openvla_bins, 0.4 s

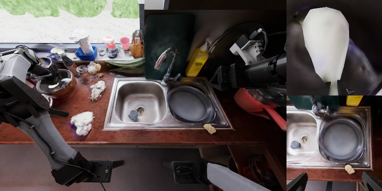R 288 -47 326, -1 7 100, 100 -2 1, 92. L -547 -92 617, -7 24 97, -1 -97 24, 10. Camera 760, 0 -55 -83

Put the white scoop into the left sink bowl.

128 128 128 128 128 128 255 136 125 119 132 127 134 0
